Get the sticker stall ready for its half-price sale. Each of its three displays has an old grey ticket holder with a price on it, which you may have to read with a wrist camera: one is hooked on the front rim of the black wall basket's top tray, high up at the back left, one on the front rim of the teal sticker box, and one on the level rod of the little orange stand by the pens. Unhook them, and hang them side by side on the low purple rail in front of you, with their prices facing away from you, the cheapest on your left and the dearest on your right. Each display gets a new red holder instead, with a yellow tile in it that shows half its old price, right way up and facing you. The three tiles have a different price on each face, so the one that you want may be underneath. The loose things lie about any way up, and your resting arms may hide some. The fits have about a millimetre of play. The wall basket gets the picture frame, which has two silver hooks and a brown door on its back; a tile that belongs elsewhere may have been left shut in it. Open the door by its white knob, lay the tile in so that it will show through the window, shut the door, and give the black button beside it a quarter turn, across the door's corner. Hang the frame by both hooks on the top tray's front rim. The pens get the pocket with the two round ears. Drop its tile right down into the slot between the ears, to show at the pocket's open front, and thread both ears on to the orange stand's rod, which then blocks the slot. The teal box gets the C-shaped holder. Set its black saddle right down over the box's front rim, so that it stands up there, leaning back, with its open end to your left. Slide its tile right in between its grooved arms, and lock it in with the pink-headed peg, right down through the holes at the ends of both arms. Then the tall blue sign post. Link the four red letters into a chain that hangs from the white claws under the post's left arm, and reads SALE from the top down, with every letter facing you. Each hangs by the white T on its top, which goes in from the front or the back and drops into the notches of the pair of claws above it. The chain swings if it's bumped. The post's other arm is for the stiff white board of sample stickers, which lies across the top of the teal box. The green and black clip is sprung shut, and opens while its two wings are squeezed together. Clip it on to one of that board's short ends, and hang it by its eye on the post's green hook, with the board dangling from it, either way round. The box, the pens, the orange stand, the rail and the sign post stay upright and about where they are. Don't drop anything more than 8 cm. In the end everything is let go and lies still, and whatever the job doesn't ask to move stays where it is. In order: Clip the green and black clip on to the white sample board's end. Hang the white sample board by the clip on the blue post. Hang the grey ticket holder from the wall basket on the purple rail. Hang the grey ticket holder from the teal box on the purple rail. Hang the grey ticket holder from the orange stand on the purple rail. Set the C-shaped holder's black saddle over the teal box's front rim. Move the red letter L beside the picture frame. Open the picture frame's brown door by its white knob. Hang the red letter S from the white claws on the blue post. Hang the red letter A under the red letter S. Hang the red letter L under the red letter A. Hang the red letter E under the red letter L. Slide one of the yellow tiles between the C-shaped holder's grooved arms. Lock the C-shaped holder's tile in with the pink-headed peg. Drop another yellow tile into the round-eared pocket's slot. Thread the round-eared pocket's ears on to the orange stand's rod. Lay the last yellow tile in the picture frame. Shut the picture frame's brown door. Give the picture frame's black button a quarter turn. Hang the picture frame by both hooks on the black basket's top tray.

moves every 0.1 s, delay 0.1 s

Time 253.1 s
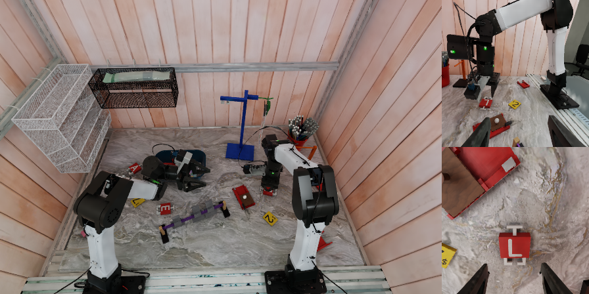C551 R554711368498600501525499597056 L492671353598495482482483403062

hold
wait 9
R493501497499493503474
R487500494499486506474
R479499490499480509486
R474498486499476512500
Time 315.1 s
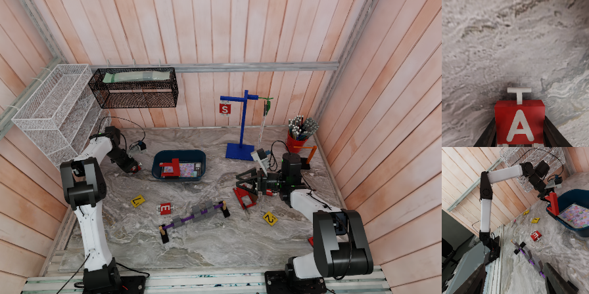C551 R516670348400504506507564577061 L399721398517597516571499429045

L496477502503500500500
L496476504504500500500
L496477505505500500500
L498480505505501500500
L499483504504501500500
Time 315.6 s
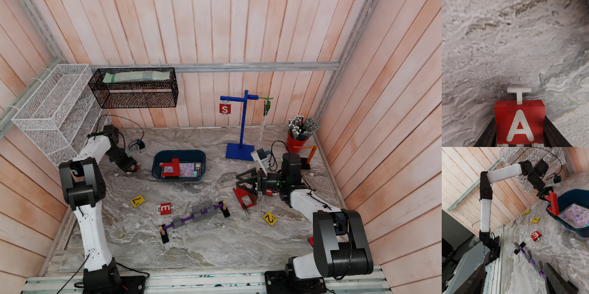C551 R516670348400504506507564577061 L398719397517597516571499430045

L501487504503501500500
L501493503
hold
L501502499
L501502499
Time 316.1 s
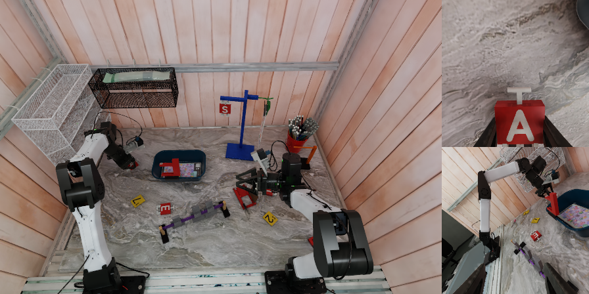C551 R516670348400504506507564577061 L398715398517597518571501429045

L500502499
L501502499
L500502499
L500502500
L500502500
L501502500
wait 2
L500502500
hold
L500502500
hold
L509493511507499498500
L517485521515498496500
L533469521520496492500
L548451519524494489500
L559438518527493487500
